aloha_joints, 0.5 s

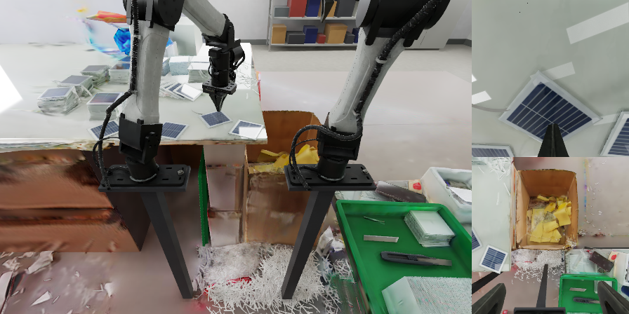R joints -12 77 100 -85 -5 -12, 272 -272 1104, 47 -1 -88, 1 -100 1, 92. L joints -29 116 82 -58 -4 -8, 323 61 817, 0 7 -100, -36 -93 -7, 0. Camera -413 4 1205, 77 0 -64, 0 -100 0
[-0.511, 2.025, 1.427, -1.008, -0.063, -0.147, 0.00, -0.209, 1.340, 1.744, -1.489, -0.096, -0.207, 0.98]

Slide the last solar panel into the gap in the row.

[-0.485, 2.058, 1.423, -0.964, -0.080, -0.093, 0.00, -0.209, 1.340, 1.744, -1.489, -0.096, -0.207, 0.99]
